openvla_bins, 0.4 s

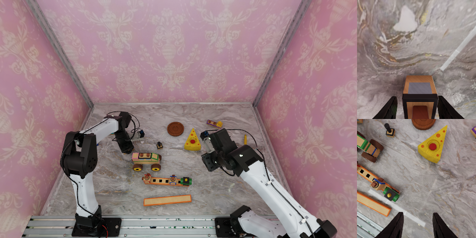R 128 170 732, -24 23 95, 87 -38 31, 42. L -292 168 974, 0 64 77, 50 67 -55, 55. Camera 872, -1 -64 -77

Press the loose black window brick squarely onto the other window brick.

128 128 128 128 128 128 117 128 127 126 126 129 128 60
